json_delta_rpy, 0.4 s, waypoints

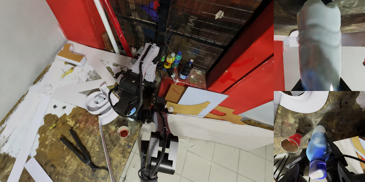R 115 -7 208, 3 1 -100, -62 -78 -3, 67. L 121 -6 107, 91 -18 -38, 20 98 2, 49. Camera 78 230 895, 1 -44 -90, -100 -3 0

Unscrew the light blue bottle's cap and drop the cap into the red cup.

{"right": {"position": {"x": -1.0, "y": 1.9, "z": 4.2}, "rotation": {"roll": 1.1, "pitch": 1.4, "yaw": -7.5}, "grip": 0.74}, "left": {"position": {"x": -0.1, "y": -0.2, "z": 0.0}, "grip": 0.44}}
